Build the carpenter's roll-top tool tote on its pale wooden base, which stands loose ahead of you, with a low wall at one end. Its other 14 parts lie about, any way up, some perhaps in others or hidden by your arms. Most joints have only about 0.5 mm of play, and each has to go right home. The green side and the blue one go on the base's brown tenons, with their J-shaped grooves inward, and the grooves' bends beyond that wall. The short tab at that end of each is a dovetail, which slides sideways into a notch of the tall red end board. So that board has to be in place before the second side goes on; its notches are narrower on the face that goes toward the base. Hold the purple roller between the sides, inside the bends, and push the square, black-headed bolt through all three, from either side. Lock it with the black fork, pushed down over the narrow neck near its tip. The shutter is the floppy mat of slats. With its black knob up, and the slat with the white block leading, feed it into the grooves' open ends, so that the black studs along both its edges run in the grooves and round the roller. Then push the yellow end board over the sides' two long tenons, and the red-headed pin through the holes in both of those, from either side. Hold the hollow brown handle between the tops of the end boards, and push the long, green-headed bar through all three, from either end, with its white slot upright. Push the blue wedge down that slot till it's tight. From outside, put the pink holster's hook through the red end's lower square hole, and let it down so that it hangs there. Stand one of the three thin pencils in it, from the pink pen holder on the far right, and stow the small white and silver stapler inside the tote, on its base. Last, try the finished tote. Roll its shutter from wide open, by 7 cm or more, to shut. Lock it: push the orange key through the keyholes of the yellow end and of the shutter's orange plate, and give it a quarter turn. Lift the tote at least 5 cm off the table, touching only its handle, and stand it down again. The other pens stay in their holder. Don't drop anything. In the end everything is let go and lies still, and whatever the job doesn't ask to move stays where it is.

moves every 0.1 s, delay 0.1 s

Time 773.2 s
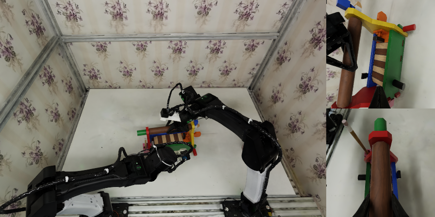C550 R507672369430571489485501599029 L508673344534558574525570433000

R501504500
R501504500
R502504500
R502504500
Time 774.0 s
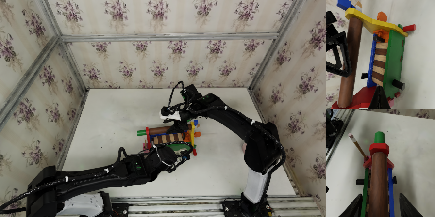C550 R505665369424565492484494598055 L508673344534558574525570433000

R509527498493502490500
R509527498493503490500
R508526499494502491500
R506521500496502493500
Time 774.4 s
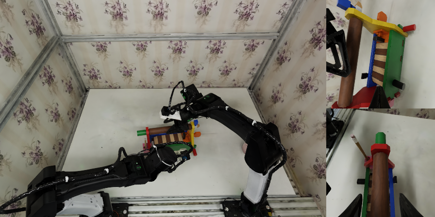C550 R506668369426567491484497599055 L508673344534558574525570433000

R508511500497502495500
R510502501
R511496501
R511492503
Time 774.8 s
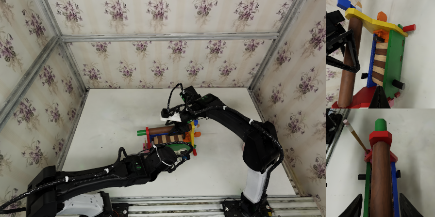C550 R509672369430571489486501599055 L508673344534558574525570433000

R510488503
R508484503
R507482503503499503500
R507481503503499503500
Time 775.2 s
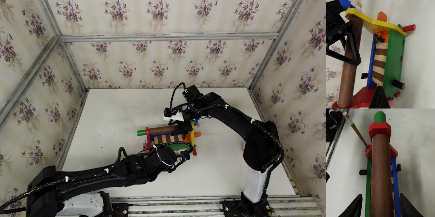C550 R512671369432572489487503599055 L508673344534558574525570433000

R509479502503499503500
R509476502503499503500
R513471502503499504500
R517466502503499504500
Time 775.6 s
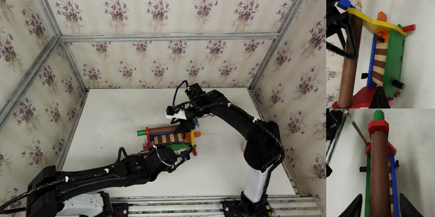C550 R515669370432573489487503599055 L508673344534558574525570433000

R513470500502499504500
R507475497502498504500
R501481494501498504500
R499483494502498505500
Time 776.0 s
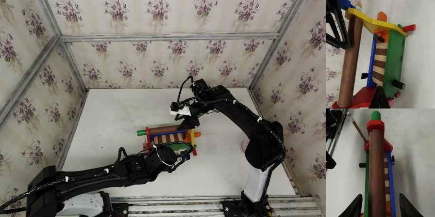C550 R519666372433573489488503599055 L508673344534558574525570433000

R497482496502498505500
R497482496503498506500
R497483497503498505500
R498486498503499504500
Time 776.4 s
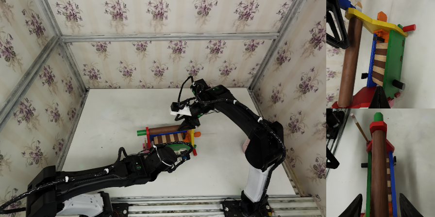C550 R519664371432572489486502599055 L508673344534558574525570433000

R498491499502500503500
R499496500
hold
R500503502
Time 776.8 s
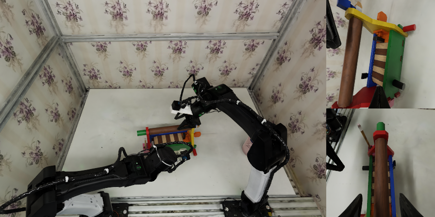C550 R518661370430570490486500599055 L508673344534558574525570433000

R500503502
R500503501
R500503501
R501503500
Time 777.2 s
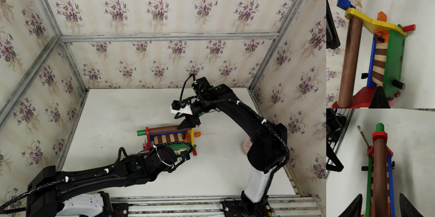C550 R518661371429570490486499599055 L508673344534558574525570433000

R501503500
R501503500
R501503500
R501503500
R501503500
R501503500
R501503500
R501502500
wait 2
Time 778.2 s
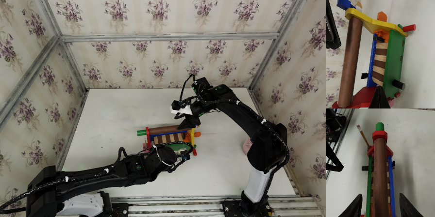C550 R518661371429570490486500599055 L508673344534558574525570433000

hold
hold
hold
hold
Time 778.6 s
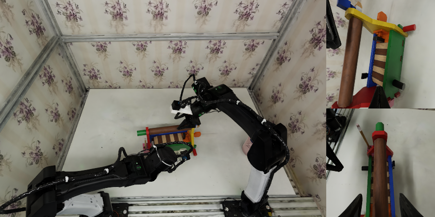C550 R518661371429570490486500599055 L508673344534558574525570433000

done
